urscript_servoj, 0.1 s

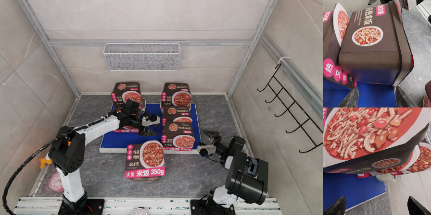R joints -26 88 21 35 -68 -99, 317 -289 109, 70 69 -20, 40 -14 91, 82. L joints -30 110 80 -23 49 49, 337 -40 153, -3 -86 -52, -100 7 -6, 49. Camera -110 -73 875, 64 1 -77, 1 -100 0
servoj([-0.4564, 1.5279, 0.3578, 0.6181, -1.1829, -1.7197]) # right
rq_move(33) # right
servoj([-0.5309, 1.9207, 1.4046, -0.3927, 0.8571, 0.8621]) # left
rq_move(122) # left

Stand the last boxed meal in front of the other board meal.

servoj([-0.5169, 1.4593, 0.3103, 0.4494, -1.2276, -1.5867]) # right
rq_move(31) # right
servoj([-0.5109, 1.8507, 1.4291, -0.4791, 0.8923, 0.9983]) # left
rq_move(123) # left
